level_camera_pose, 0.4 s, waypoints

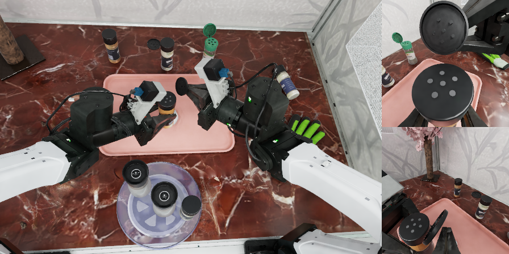R 41 496 337, -78 22 59, 60 0 80, 0. L -3 554 313, 81 28 51, 53 -1 -85, 38. Camera 711, 9 89 44, 100 -10 0
R510624334422522559560500580000 L499639328581528551553499415038

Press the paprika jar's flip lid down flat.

R508619333422522559560500580000 L499638329580527553555500416000
